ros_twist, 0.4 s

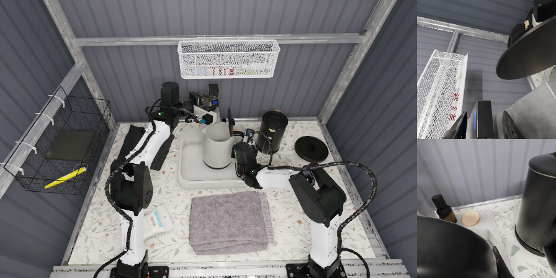R 494 -99 129, 96 -13 -27, -16 -98 -10, 15. L 529 36 325, 40 -90 -15, -24 6 -97, 41. Camera -124 64 888, 64 -1 -77, -2 -100 -1

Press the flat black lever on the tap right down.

right_twist: {linear: {x: 0.001, y: 0.001, z: -0.001}, angular: {x: -0.01, y: 0.00, z: 0.00}}
right_gripper: {position: 0.000}
left_twist: {linear: {x: 0.001, y: 0.001, z: 0.002}, angular: {x: 0.00, y: 0.00, z: 0.00}}
left_gripper: {position: 0.042}
